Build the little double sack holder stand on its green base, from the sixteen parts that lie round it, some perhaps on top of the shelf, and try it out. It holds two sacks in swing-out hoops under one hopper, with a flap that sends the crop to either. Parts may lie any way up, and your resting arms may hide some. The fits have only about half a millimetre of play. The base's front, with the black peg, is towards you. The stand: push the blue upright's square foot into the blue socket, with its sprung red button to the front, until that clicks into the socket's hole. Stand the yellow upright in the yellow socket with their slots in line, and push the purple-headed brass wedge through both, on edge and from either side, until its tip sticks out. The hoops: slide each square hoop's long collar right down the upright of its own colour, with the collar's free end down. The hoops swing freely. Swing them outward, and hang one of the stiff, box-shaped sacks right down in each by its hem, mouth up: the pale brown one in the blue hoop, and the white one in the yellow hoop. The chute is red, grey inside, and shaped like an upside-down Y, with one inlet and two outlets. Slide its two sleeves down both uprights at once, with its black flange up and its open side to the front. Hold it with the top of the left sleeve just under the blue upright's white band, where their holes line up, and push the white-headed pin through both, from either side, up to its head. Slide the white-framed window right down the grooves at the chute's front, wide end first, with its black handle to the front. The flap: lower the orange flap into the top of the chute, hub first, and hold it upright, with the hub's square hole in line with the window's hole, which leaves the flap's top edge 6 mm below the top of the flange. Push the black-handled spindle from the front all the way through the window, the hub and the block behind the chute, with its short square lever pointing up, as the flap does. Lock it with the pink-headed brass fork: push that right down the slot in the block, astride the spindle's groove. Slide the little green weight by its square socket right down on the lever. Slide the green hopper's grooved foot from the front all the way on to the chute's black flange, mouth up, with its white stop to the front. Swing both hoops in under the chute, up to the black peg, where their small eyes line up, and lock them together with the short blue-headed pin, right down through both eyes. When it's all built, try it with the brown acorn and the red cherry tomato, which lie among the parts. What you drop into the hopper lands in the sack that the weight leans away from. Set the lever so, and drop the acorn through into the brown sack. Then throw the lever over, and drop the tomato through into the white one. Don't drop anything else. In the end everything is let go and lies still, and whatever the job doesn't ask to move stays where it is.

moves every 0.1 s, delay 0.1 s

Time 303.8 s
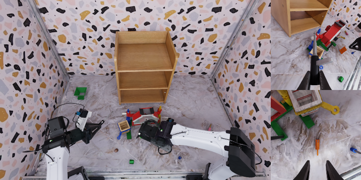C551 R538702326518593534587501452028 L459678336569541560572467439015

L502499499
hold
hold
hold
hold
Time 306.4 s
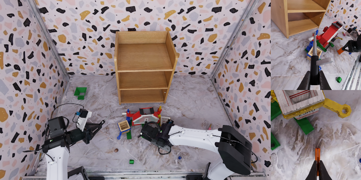C551 R540712329518592534587501451003 L459677335571539559570466438015

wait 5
R500491500 L502502498493498500490
R501483500 L505504497487497500490
R502475499 L514510489476497500490
R502469499500500500498 L523514482468498500490
R503465499501500501498 L528516473460497504490
R505464499502500501498 L529520466454494507490
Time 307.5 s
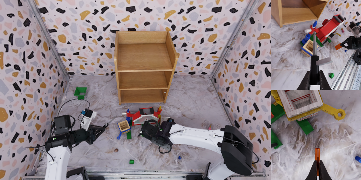C551 R540708329518592534587501451003 L465681332571551548570453446015

R507465500505500502498 L524520458453490514490
R509465502507500503498 L518521453453486520490
R512462502509501504498 L508518450460482527490
R514458502511501504498 L500514450466480532490
R517451504512500503498 L490509454477477535490
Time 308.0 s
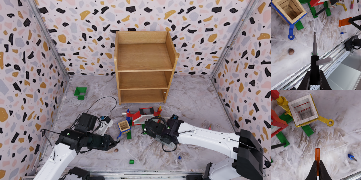C551 R543697330516591539587506451003 L478688314559580514580446473015

R519446506513499502498 L482504460487475537490
R517440514512497498498 L475496469499474535490
R515437521510495494498 L471490476508473532490
R510434530508493491498 L485483493518475519490
R506433534506491489498 L501479505525477508490
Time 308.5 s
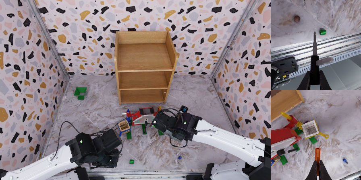C551 R547676335513584552587516454003 L478687295525597508596476489015

R493445531499485490498 L527483522530478496490
R483457526493479491498 L546486533533478488490
R468475518488472493498 L565489545535475480490
R455488511484466496498 L576487552538473474490
R448499505483464498498 L576488552539472470490
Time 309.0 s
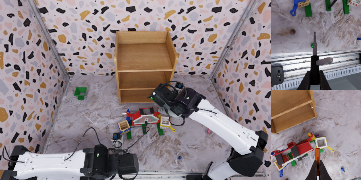C551 R541657349510583554595508469003 L492685299523588541597474501015

R446503502483464500498 L573487549539471468490
R449503505488468502498 L561485542538472466490
R452502509493472504498 L551485537536473465490
R465505509495480503498 L535488531532477471490
R475508509496487502498 L525489527528481476490
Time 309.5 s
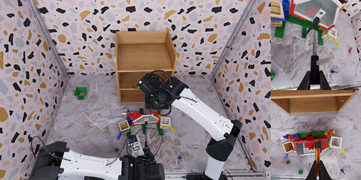C551 R523660354496591541600503503003 L517689313527557577582444512015

R483505505498492502498 L517492524520488484490
R488500502499494504498 L512497521513493491490
R490494500500496505498 L501499520509495498490
R491493499500497505498 L493501520507495504490
R491493499500497505498 L490500514506496506490
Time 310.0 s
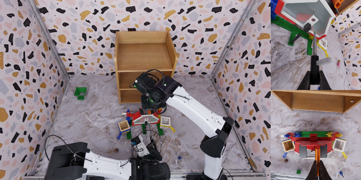C551 R520663355496592538600500510003 L523691320527541587570430511015

R491493499500497505498 L492499509505497506490
R493494500500498505498 L495499504505498505490
R494496500500499504498 L495499503505498505490
R497497500 L495499503505498504490
R499497500 L494499503505497505490
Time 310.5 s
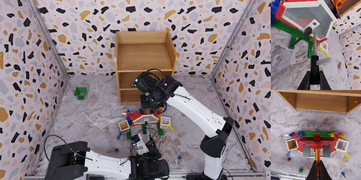C551 R518662355492592538599504512003 L523692322525540588571430511015

R500498501 L495499503504498504490
L496499502503498503490
L497499501502499502490
L498499501
hold
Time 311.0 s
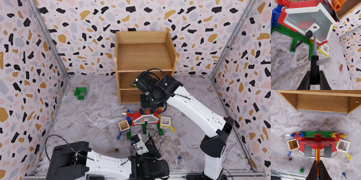C551 R517662355491592538599505512003 L521691323522537590573432510015

hold
hold
hold
R501498499501500500498
R502497497502499501498
R502499497
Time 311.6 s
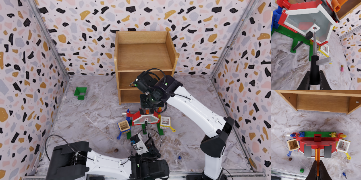C551 R517662355490592538599505512003 L521691323522537590573433510015

R503501497
R501502498
R500504498
R501505498
R502505498
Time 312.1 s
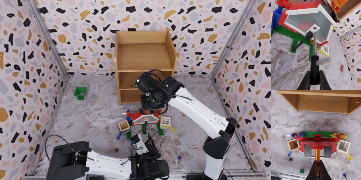C551 R518662355489592539599506512003 L521691323522537590573433510015

R502503499
R502502500
R501502500
R500503499
R500503498
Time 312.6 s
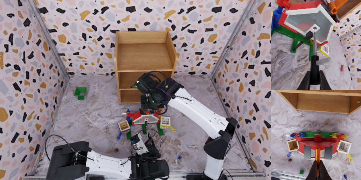C551 R517664355489591539599506513003 L521691323522537590573433510015

R501504498
R501506498
R500507499
R500507499
R500508499
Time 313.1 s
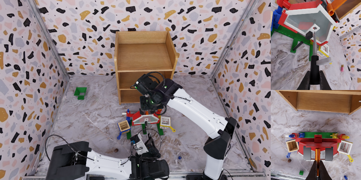C551 R517665356489592539599506513003 L521691323522537590573433510015

R500507499
R500506499
R500506499
R501506498
R501507498
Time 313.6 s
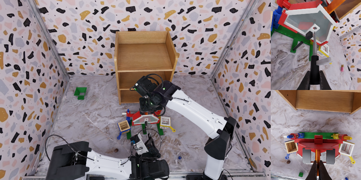C551 R517669356490592539599506513003 L521691323522537590573433510015

R501507498
R501507498
R500507499
R500508499
R500508499
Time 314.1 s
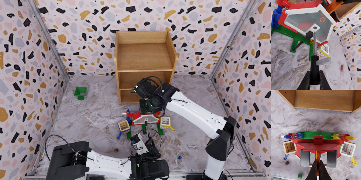C551 R517672356490592539599506513003 L521691323522537590573433510015

R501508499
R500507499
R500507499
R500508499
R501508499
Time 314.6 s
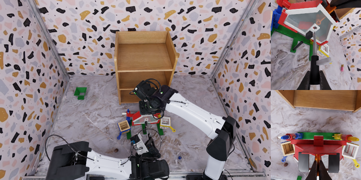C551 R516675356490592539599506513003 L521691323522537590573433510015

R500508499
R500507500
R499505500
R500504499
R501503498
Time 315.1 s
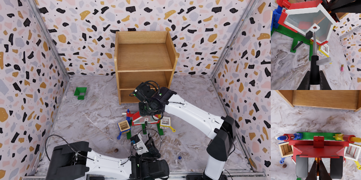C551 R516678356490592538599506513003 L521691323522537590573433510015

R501503498
R501501498
hold
R501499498
R501500498
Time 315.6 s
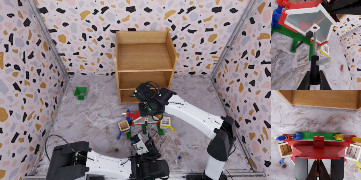C551 R516679356490592538599506513003 L521691323522537590573433510015

hold
hold
hold
hold
hold
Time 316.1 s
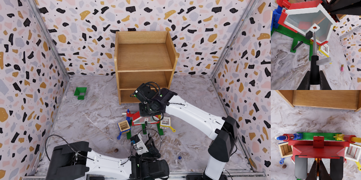C551 R516679356489591539599506513003 L521691323522537590573433510015

R502500500
R502500501
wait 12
L501499500
L501499501500501499490
L501499503
L501499506
L500499507
L500498507
L500497505
L501496505
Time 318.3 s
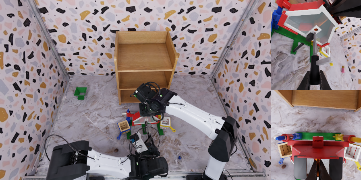C551 R517679356490591539599506513003 L521692325522538590573433510015

L501495506
L501494507501501498490
L500493509
L500500500500500500490
L500500500
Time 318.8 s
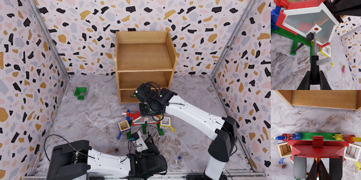C551 R517679356490591539599506513003 L521693326523538590574434509015

hold
hold
L499498499
L499497498501498500490
L500494496
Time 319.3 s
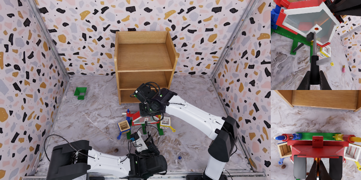C551 R517679356490591539599506513003 L521693326523538590574433510015

L501491494502498498490
L501490495502498498490
L501490494503499498490
L500489494503498498490
L501488494503499497490
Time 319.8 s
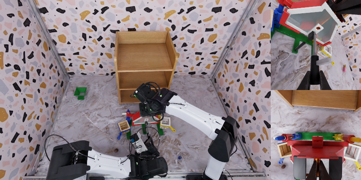C551 R517679356490591539599506513003 L520693325522539589574434511015

L502487495503499497490
L502489499503499498490
L501491503
L501491504
L502491503
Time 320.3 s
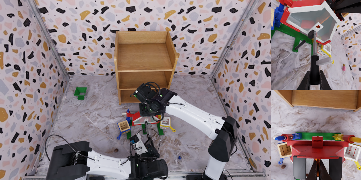C551 R517679356490591539599506513003 L520693323522539589574433510015

L502491502
L501492502
L501492502
L501492502
L500492502
L500493502
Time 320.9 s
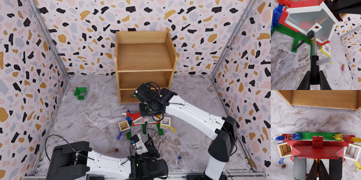C551 R517679356490592539599506513003 L521693323523538590574433510015

L500495501
L501496501
L500497500
L501497500
L501498500
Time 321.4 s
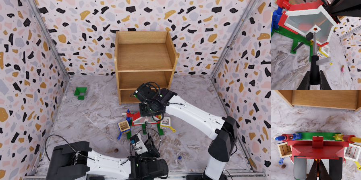C551 R517679356490592539599506513003 L521692324522536591573433509015

L501498500
hold
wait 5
L500501501499501500490
L501500502
L500501503
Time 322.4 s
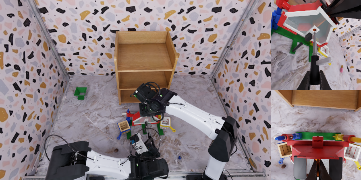C551 R517679356490592539599506513003 L521691324522536591573432509015

L499503503
L500504502
L500505500
L500507498498502502490
L500508498498502502490
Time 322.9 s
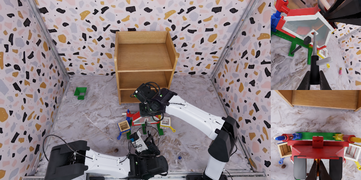C551 R517679356490592539599506513003 L521689326522535591572431509015

L499508498498502502490
L500508498498502502490
L500508498498502502490
L500506499
L499505501
L499503503
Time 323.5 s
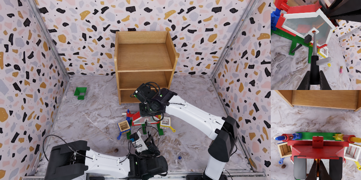C551 R517679356490592539599506513003 L521691326523536590572432509015

L499502505
L500500507
L500499508
L500498508
L501498506
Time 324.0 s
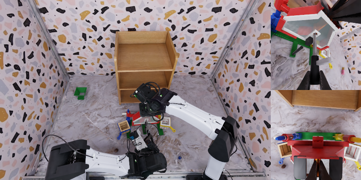C551 R517679356490592539599506513003 L520691328522537590573433510015

L500498507
L500498508
L500498507
L500499506
L499500505
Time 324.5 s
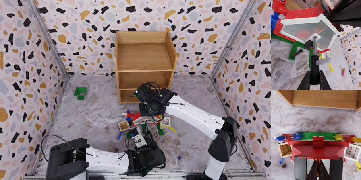C551 R517679356489592539599506513003 L520691331522537590574433510015

L499500503
hold
hold
hold
hold
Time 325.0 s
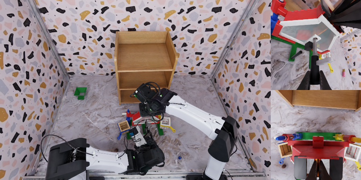C551 R517679356489592539599506513003 L520691332522537590573433509015

hold
hold
hold
R500499500500500501514 L501503501
R500500500500500500506 L502505502500500501490
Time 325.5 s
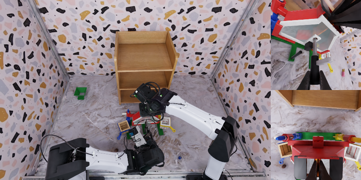C551 R517679356489592539599506513004 L520691332523537590573432509015

L502506501
L502504504
L502504506500500500490
L501504508
L502504507
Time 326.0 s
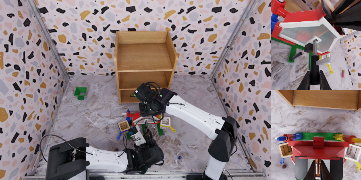C551 R516679356489591539599506513007 L519691334523537590572432510015

L502504506501500500490
L502504506
L502504506
L502504506
L502503507
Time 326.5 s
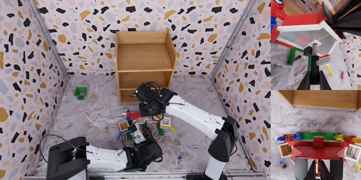C551 R516679356489591539599506513007 L519691336523536590572431509015

L502503507
L501503509
L501502510
L501502508
L501502508
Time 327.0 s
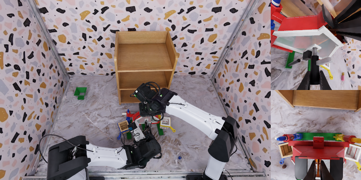C551 R516679356489591539599506513007 L519691339523537590572431509015

L501501508501500500490
L501501508
L501501509
L502500509
L501500508
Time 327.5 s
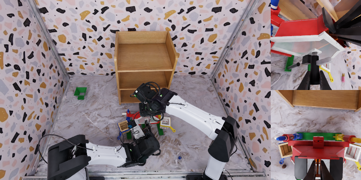C551 R516679356489591539599506513007 L518691341524537590572431509015

L500500508501498499490
L500500506
L501500505
L501500504
L501500504
L501500504
L501500504
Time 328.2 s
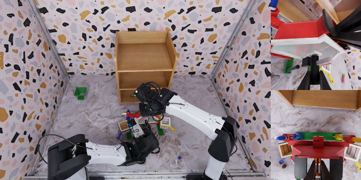C551 R516679356489591539599506513007 L518691342524537590572431509015

L501500503
L500499502
hold
hold
hold
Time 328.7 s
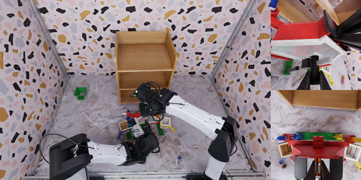C551 R516679356489591539599506513007 L518691343524536590571430509015

R500500500500500500506 L500499501500499501523
R500500500500500500506 L500499500500500501523
L500500500500500501518
L500503499
L500503498
L500503498
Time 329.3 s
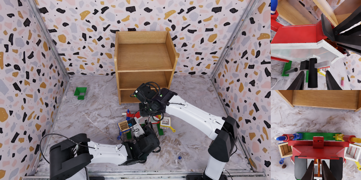C551 R516679356489591539599506513012 L518690344522535591571430510036

L500503498
L500502499
L501502499
L501502499
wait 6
R502494496 L495501494499498500500
R503488492 L490501490499496501500
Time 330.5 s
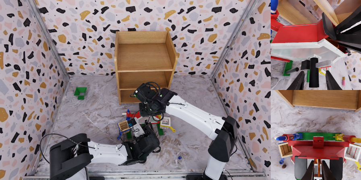C551 R517679356489591539599506513012 L518691344522536591572431510036

R506483491499501501500 L488500482498499504500
R508477492499502501500 L486495476498503507500
R510480494497502499500 L477492478498506512500
R514486495495501497500 L468493483497508518500
R527491498490503495512 L458501485493514526514
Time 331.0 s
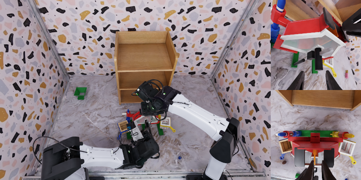C551 R519673354491592538599505513012 L515690337524540588577437508036

R539493500486506494512 L453508485490519532514
R553493504482509494507 L449517486486525534508
R560497503479511493500 L450524486483530534500
R562505506478511494500 L454528489480533529500
R561510509478511496500 L460528491479536524500
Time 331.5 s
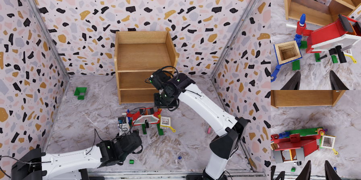C551 R538667358499596527600502499023 L497690335526559577593464496050

R558522517481509498500 L465524491479537515500
R556530524484508500500 L469520488480538507500
R555539524485507501500 L475509483486539498500
R556545523485507501500 L480498480491540490500
R557548518486506503500 L485483478501538482500
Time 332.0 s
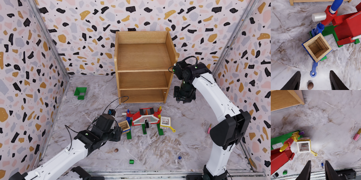C551 R565673368505599509598497480023 L477697338535578551593475475050

R558548515487506504500 L488472478509536476500
R560548508487506506500 L491460481519531474500
R560548505487507507500 L491453483526526473500
R560549497488507509500 L491452487529519477500
R560548492488507510500 L490453490530513481500
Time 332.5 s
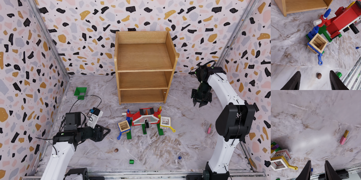C551 R594689372502600493594495465023 L464688337563560549577460450050

R556547485490507510500 L492465494523507488500
R554547483492507510500 L492476497516502493500
R541548481493507509500 L498484497509502495500
R531547483495507508500 L502488497506502496500
R515539484495504507500 L505490496504503496500
